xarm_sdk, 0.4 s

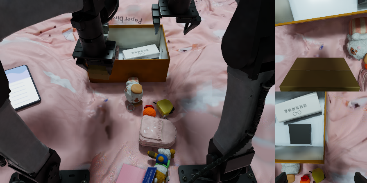R 387 -125 328, 20 3 -98, 1 -100 -3, 89. L 276 93 272, 11 -2 -99, -14 -99 1, 56. Camera -130 11 677, 62 -5 -78, -5 -100 2
right.set_servo_cartesian([387.5, -125.4, 327.8, -178.4, -11.7, 0.3])
right.set_gripper_position(813)
left.set_servo_cartesian([276.5, 92.6, 271.8, 179.7, -6.3, -8.2])
left.set_gripper_position(509)

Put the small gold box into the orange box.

right.set_servo_cartesian([387.5, -125.5, 327.8, -178.4, -11.6, 0.3])
right.set_gripper_position(816)
left.set_servo_cartesian([339.8, 86.2, 279.4, 180.3, -4.4, -3.9])
left.set_gripper_position(485)
